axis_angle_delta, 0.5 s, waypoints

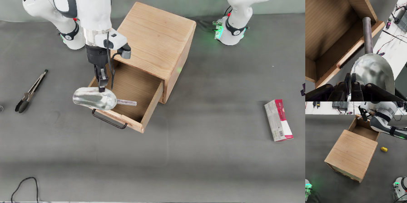R 567 343 433, 51 -14 -85, 81 40 42, 7. Camera 848 541 1043, -34 -2 -94, 3 100 -3

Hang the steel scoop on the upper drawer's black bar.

position: 4.6 -1.4 3.3; rotation: -0.70 -0.34 0.62 33.5; gripper: 0.0
